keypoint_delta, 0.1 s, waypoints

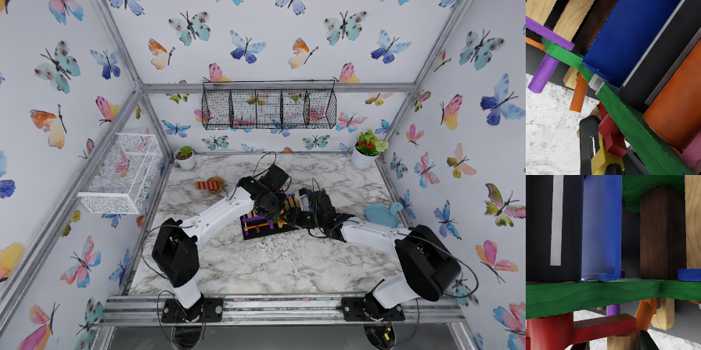R 85 775 415, -72 58 37, 67 73 15, 31. L 61 708 414, 37 89 27, 56 -45 70, 0. Camera 881, 0 78 63, 100 0 0

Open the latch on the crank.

R509496492497499497503506498 L499491495504498502504499502
